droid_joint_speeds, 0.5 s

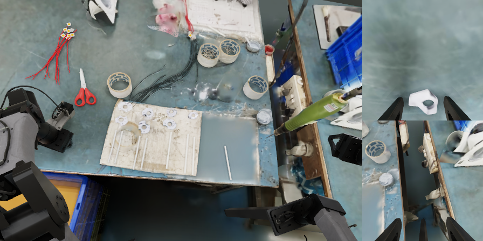R joints -30 39 51 -62 0 -2, 176 -407 215, 57 -31 -76, -48 -88 1, 61. L joints 14 129 100 -57 4 47, 432 406 14, 7 -5 -100, -55 -83 1, 56. Camera 141 162 755, 34 -21 -92, -27 -96 12

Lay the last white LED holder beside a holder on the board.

[0.00, 0.00, 0.00, 0.00, 0.00, 0.00, 0.35, -0.01, -0.01, -0.02, 0.02, 0.00, -0.01, 0.59]
